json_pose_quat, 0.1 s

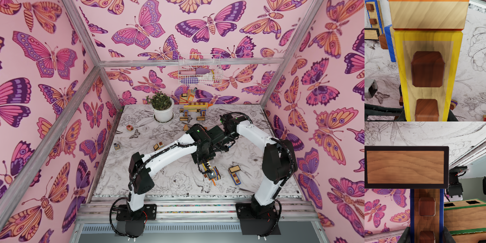R 272 -67 164, -27 79 -55, -96 -24 13, 31. L 197 -42 191, 6 -18 -98, -29 94 -19, 31. Camera -121 59 908, 62 1 -79, -1 -100 -2
{"right": {"position": [0.272, -0.067, 0.164], "rotation": [0.245, -0.674, 0.568, 0.404], "gripper": 0.031}, "left": {"position": [0.197, -0.042, 0.191], "rotation": [0.014, -0.147, 0.985, -0.094], "gripper": 0.031}}

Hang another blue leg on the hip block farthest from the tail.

{"right": {"position": [0.264, -0.055, 0.168], "rotation": [0.239, -0.675, 0.550, 0.431], "gripper": 0.000}, "left": {"position": [0.205, -0.069, 0.204], "rotation": [0.035, -0.120, 0.980, -0.155], "gripper": 0.000}}
